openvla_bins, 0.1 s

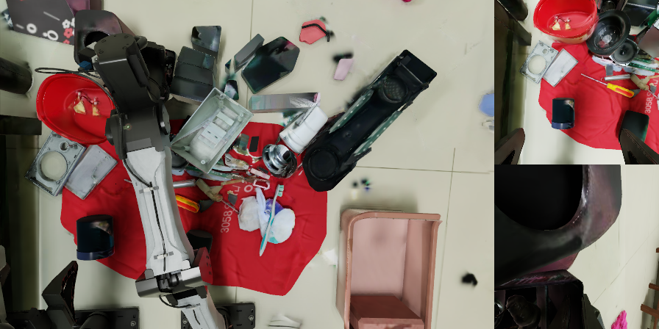R -200 -243 551, -13 -78 61, 24 -62 -75, 12. L -304 155 383, -8 -52 85, 100 1 9, 92. Camera 693, 9 7 -99

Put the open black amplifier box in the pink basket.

128 129 127 127 128 128 0 128 128 128 128 128 128 255
